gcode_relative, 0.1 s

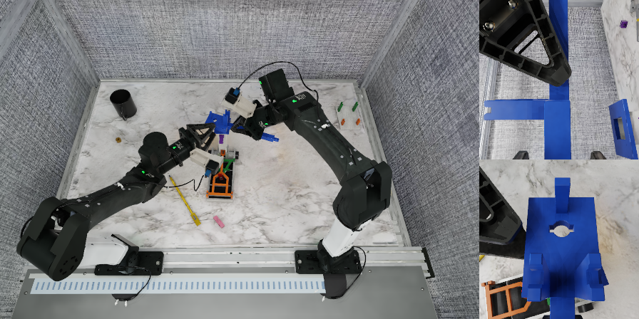R 345 -20 238, 19 71 -68, 95 -32 -7, 14. L 331 51 238, 66 -75 -6, -4 5 -100, 39. Camera -144 -15 923, 48 -2 -87, -1 -100 2

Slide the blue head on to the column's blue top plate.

T1 G91 G1 X-2.8 Y-8.3 Z10.4 A0.5 B-2.7 C1.5 S0.0
T2 G91 G1 X-7.7 Y13.2 Z-1.3 A-0.8 B2.4 C0.1 S39.0
